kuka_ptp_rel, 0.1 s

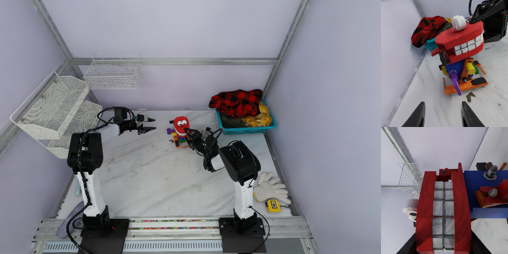R joints 23 116 43 74 -22 90, 431 -54 150, 72 69 0, 0 0 -100, 53. L joints -1 124 86 -5 70 62, 492 132 150, 23 -95 -23, -93 -14 -34, 43. Camera -105 -70 883, 62 -1 -79, -1 -100 1

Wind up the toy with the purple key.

R: GRIP(12.0)
L: PTP_REL {A1 0.00, A2 0.02, A3 0.14, A4 -0.11, A5 0.05, A6 0.00}
L: GRIP(43.5)
